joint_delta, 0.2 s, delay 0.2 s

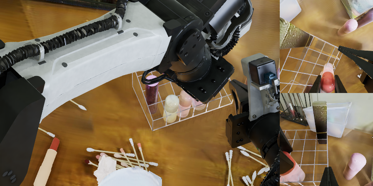R joints 9 123 41 65 -25 -8, 454 -82 47, 79 56 -26, 58 -82 1, 1. L joints -31 121 97 -43 0 0, 431 -29 85, 35 -21 -92, -51 -86 0, 22. Camera -14 -44 765, 50 13 -86, 25 -97 0

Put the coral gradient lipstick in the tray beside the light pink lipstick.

R500496501484501499499 L500513496505504504489
